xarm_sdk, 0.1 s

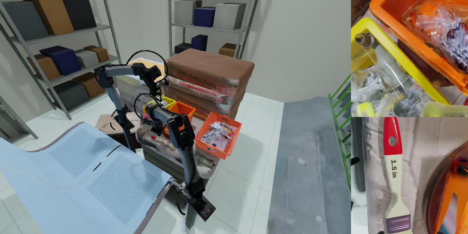R 101 18 94, 21 13 -97, 91 33 24, 41. L 235 181 238, 33 -35 -88, -62 -78 8, 75. Camera -290 -566 841, 50 56 -66, 74 -67 0
right.set_servo_cartesian([100.8, 17.9, 94.1, 166.1, -2.8, 110.3])
right.set_gripper_position(378)
left.set_servo_cartesian([235.1, 181.3, 237.9, 174.5, -28.4, -35.6])
left.set_gripper_position(683)

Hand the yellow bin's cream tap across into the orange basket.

right.set_servo_cartesian([113.7, 3.0, 145.7, 165.4, -11.6, 110.0])
right.set_gripper_position(430)
left.set_servo_cartesian([243.2, 151.9, 267.0, 168.3, -43.0, -39.6])
left.set_gripper_position(306)
